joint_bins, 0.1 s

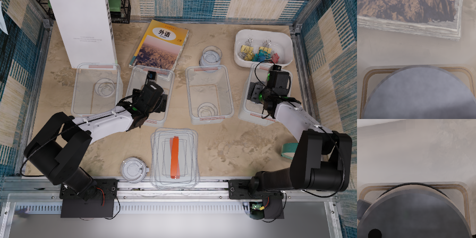R joints -4 91 45 -9 7 9, 374 -351 50, 55 -15 -82, -27 -96 0, 82. L joints -39 100 49 0 -19 -22, 356 85 44, 65 -13 -75, -19 -98 0, 83. Camera 1 3 877, 30 -2 -96, 0 -100 3

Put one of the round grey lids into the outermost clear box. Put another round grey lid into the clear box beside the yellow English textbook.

128 128 128 128 128 128 255 128 128 128 128 128 128 255
